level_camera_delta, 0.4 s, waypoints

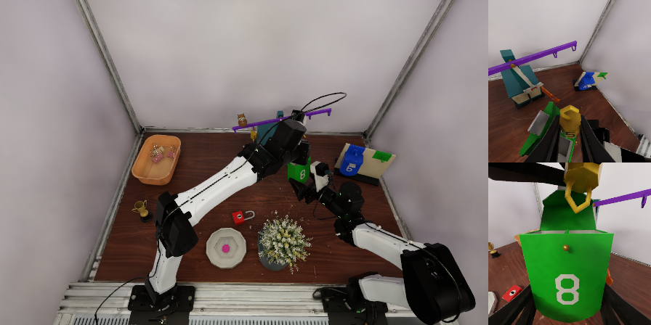R 206 695 493, -61 11 79, 79 2 61, 70. L 193 577 524, 57 47 67, 82 -26 -51, 26. Camera 894, 2 79 62, 100 -2 0

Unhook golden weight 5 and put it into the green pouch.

R500500500500500500490 L506518505498499502493
